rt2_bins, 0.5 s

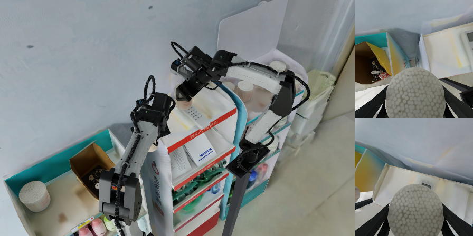R 292 -200 270, 55 14 -82, 23 -97 -1, 76. L 244 27 240, 53 -18 -83, -29 -96 2, 77. Camera -357 443 1097, 50 -47 -73, -69 -73 0

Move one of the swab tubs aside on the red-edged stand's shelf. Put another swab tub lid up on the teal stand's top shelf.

0 127 194 118 128 129 146 91 128 218 123 128 128 200 93
